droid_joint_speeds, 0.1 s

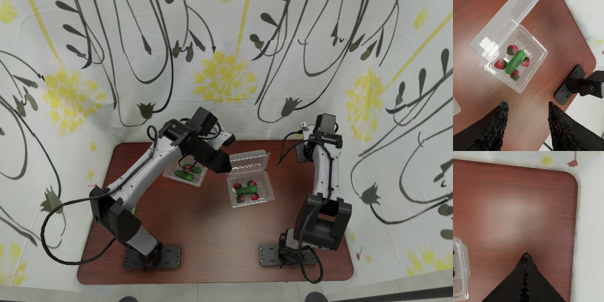R joints -18 81 70 -54 -5 -20, 320 -326 171, 42 -4 -91, 4 -100 6, 0. L joints -37 90 93 -71 26 -2, 233 -24 248, 1 -54 -84, -64 -64 41, 43. Camera -176 -32 969, 55 0 -84, -2 -100 -1

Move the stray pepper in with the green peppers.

[0.01, 0.02, 0.02, -0.03, 0.02, 0.01, 1.00, -0.37, 0.25, 0.27, -0.11, -0.24, 0.02, 0.51]
